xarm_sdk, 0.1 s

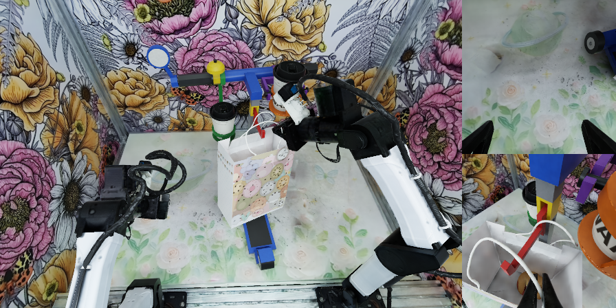R 340 -68 418, 60 56 -57, 67 -74 -1, 7. L 234 296 236, 57 -8 -82, -14 -99 0, 94. Camera -109 72 860, 64 -2 -77, -3 -100 0
right.set_servo_cartesian([340.2, -67.9, 417.8, -179.0, -55.1, 41.6])
right.set_gripper_position(60)
left.set_servo_cartesian([234.0, 296.2, 236.1, -179.8, -34.8, -8.1])
left.set_gripper_position(847)

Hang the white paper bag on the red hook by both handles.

right.set_servo_cartesian([339.9, -68.7, 403.0, -179.0, -54.9, 41.3])
right.set_gripper_position(0)
left.set_servo_cartesian([234.1, 296.1, 236.0, -179.7, -34.8, -8.3])
left.set_gripper_position(850)
